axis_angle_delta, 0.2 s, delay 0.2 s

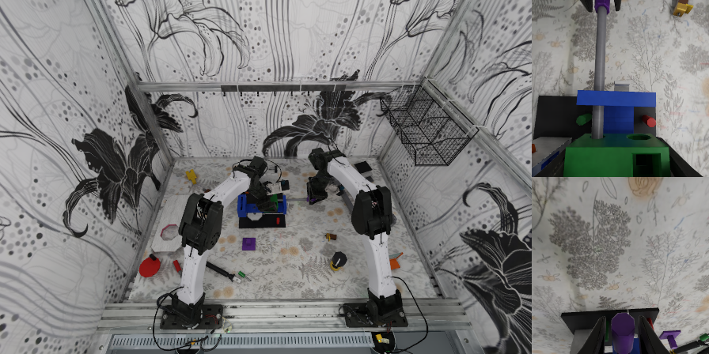R 420 -138 86, -7 21 -98, -100 -2 7, 32. L 393 25 100, 1 -54 -84, -100 -4 1, 66. Camera -129 58 895, 64 0 -77, -1 -100 -1

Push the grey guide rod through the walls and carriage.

right position: -0.1 -0.8 0.5; rotation: -0.35 0.43 -0.83 1.0; gripper: 3.3
left rotation: 0.24 -0.68 -0.69 0.1; gripper: 2.5
